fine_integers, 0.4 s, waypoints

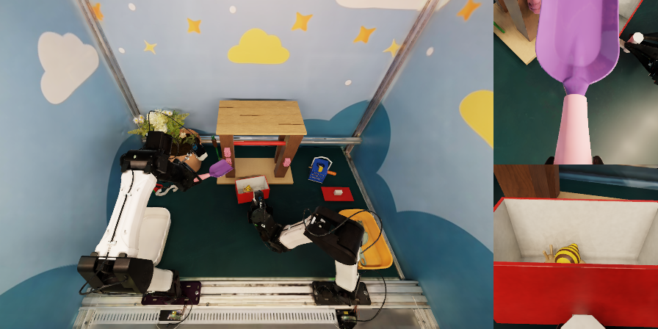R 341 -2 81, 92 21 -33, 22 -97 1, 20. L 309 219 297, 38 -46 -81, -71 -70 6, 22. Camera -105 57 884, 64 -2 -77, 0 -100 2
34067,-154,8081,-24501,-2839,-17403,1991,30946,21915,29696,25302,-10334,7882,2220

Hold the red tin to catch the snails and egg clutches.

34306,4833,10086,-24694,-1805,-17781,346,30941,21915,29694,25312,-10330,7860,431
